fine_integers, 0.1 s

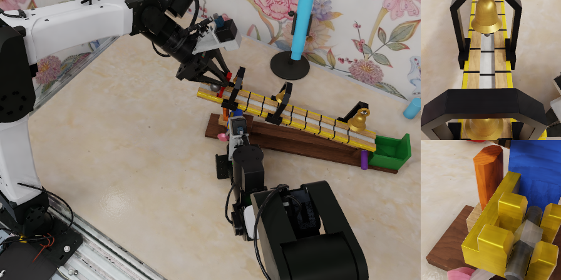R 393 61 34, 71 62 -32, 66 -75 1, 0. L 432 114 186, 26 -74 -62, -95 -33 0, 23. Camera -7 -140 714, 46 30 -83, 54 -84 -1
39268,6092,3413,-21231,-8078,-15211,0,43186,11362,18628,19973,-14253,9620,2336

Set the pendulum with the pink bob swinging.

39271,6097,3268,-21258,-8044,-15175,0,43191,11371,18603,19972,-14256,9621,2316
